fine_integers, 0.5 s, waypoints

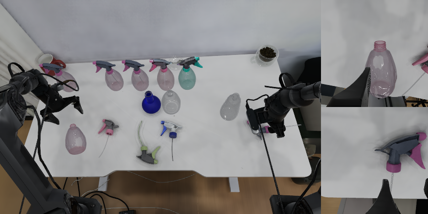R 311 -345 93, 7 -20 -98, 99 10 5, 50. L 367 450 118, -14 -13 -98, 39 -92 6, 98. Camera 2 -1 850, 47 9 -88, 0 -100 -10
31124,-34511,9299,19805,21853,-1549,4962,36731,45017,11789,29734,5983,-2459,9813

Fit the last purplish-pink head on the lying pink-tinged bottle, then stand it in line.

31126,-34489,9300,19783,21875,-1547,4962,31490,45461,12740,29499,6242,-5880,9946
